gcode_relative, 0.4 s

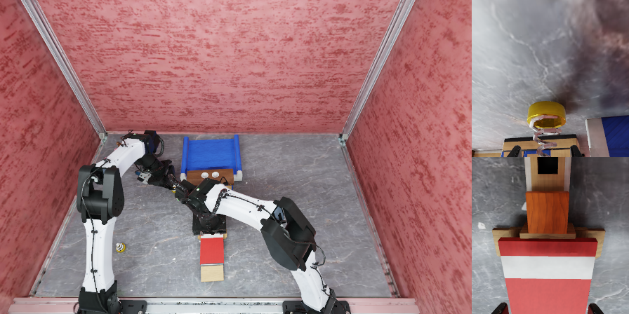R 227 18 71, 0 0 -100, 6 -100 0, 55. L 435 186 42, -8 -43 -90, 99 -17 0, 34. Camera -126 -62 893, 64 0 -77, 0 -100 0

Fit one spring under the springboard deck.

T1 G91 G1 X0.0 Y0.0 Z0.0 A0.0 B0.0 C0.0 S56.3
T2 G91 G1 X0.1 Y0.2 Z1.2 A0.0 B-0.2 C0.3 S24.6
